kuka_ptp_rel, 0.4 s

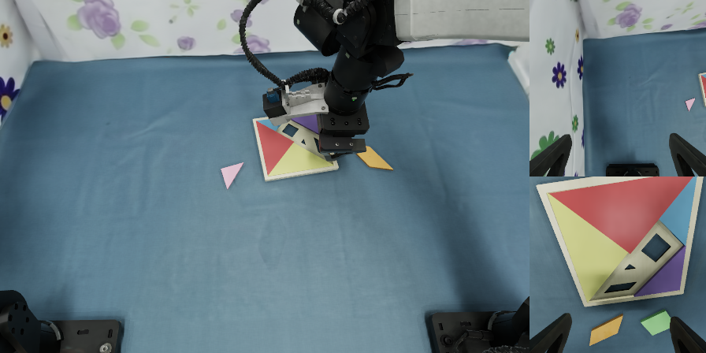R joints 35 112 82 -54 1 -57, 318 -95 56, 9 3 -100, 100 2 9, 92. L joints 12 78 99 -85 6 12, 277 351 316, 46 -1 -89, -2 -100 0, 94. Camera -5 31 497, 47 -3 -88, -2 -100 3

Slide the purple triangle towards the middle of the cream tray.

R: PTP_REL {A1 -0.06, A2 0.87, A3 -0.15, A4 0.15, A5 -0.18, A6 0.24}
R: GRIP(93.3)
